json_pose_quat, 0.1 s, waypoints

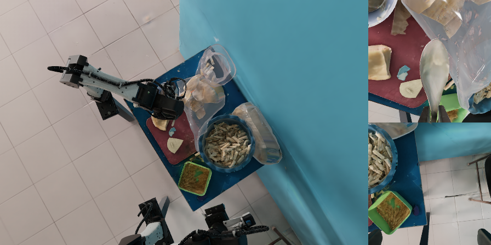R 277 -350 320, 47 2 -88, 1 -100 -1, 94. L 261 72 155, 28 -28 -92, 81 -44 38, 9. Camera 223 -100 1366, 5 11 -99, 91 -41 0
{"right": {"position": [0.277, -0.350, 0.320], "rotation": [0.008, -0.971, -0.004, -0.240], "gripper": 0.094}, "left": {"position": [0.261, 0.072, 0.155], "rotation": [0.194, 0.848, 0.491, 0.052], "gripper": 0.009}}

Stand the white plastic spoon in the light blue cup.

{"right": {"position": [0.277, -0.349, 0.320]}, "left": {"position": [0.247, 0.115, 0.144], "rotation": [0.186, 0.866, 0.463, -0.019], "gripper": 0.003}}
